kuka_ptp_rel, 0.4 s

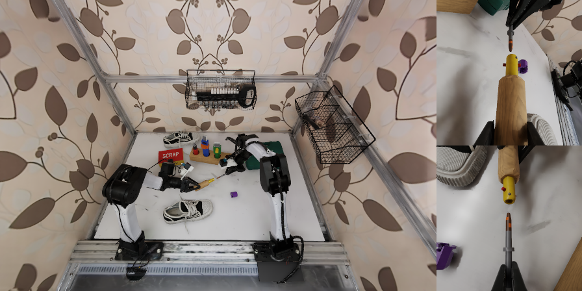R joints 15 130 104 -71 -37 -102, 368 -96 77, -26 57 -78, 91 42 0, 6. L joints -14 114 43 18 68 3, 299 68 55, -1 -96 -29, -68 -21 71, 30. Camera -123 -57 912, 63 1 -77, 1 -100 -1

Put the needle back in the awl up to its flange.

R: PTP_REL {A1 1.32, A2 -0.24, A3 -0.13, A4 0.49, A5 0.00, A6 0.98}
R: GRIP(0.0)
L: GRIP(0.0)
